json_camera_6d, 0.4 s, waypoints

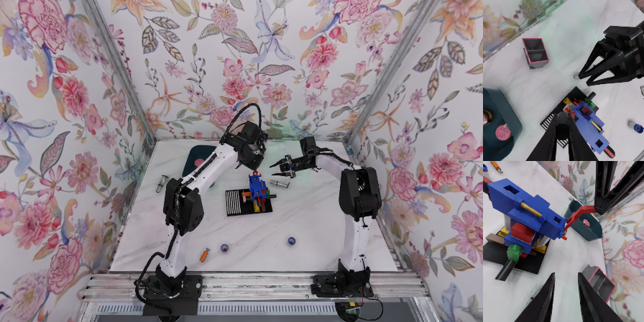R 146 43 939, -89 25 38, -24 -97 9, 32. L 55 8 873, 33 26 91, 77 48 -41, 15. Camera 882, 1 -63 -77
{"right": {"position": [0.146, 0.043, 0.939], "rotation": [-0.390, 0.009, -0.921, -0.237, -0.967, 0.090], "gripper": 0.032}, "left": {"position": [0.055, 0.008, 0.873], "rotation": [0.543, -0.839, 0.041, 0.774, 0.481, -0.411], "gripper": 0.015}}

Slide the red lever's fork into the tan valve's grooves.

{"right": {"position": [0.146, 0.043, 0.939], "rotation": [-0.390, 0.009, -0.921, -0.237, -0.967, 0.090], "gripper": 0.033}, "left": {"position": [0.054, 0.011, 0.879], "rotation": [0.542, -0.840, 0.039, 0.774, 0.480, -0.413], "gripper": 0.000}}
